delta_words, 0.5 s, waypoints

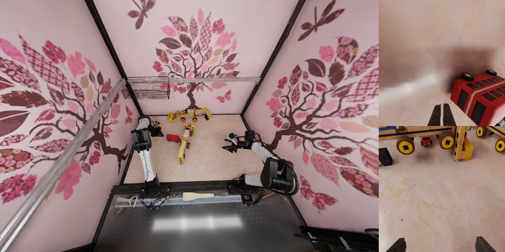R 288 736 432, -79 50 36, 41 0 91, 69. L -252 825 573, 57 82 4, 82 -57 4, 0. Camera 871, 0 77 64, 100 0 0

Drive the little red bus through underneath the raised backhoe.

R right 0 open 1 L right 13 near 4 tipaway 0
